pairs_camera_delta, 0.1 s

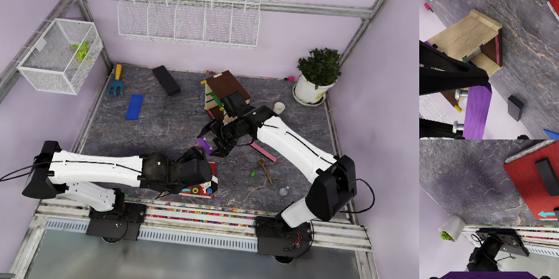R -11 17 786, -68 36 64, 56 81 14, 67. L -39 47 757, 31 -37 88, -67 57 47, 34. Camera 888, 2 -50 -87

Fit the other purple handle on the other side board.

R: grip=-41 | L: position x=-7 y=+9 z=+2 rotation rx=-14.1 ry=+4.7 rz=+0.8 grip=-1
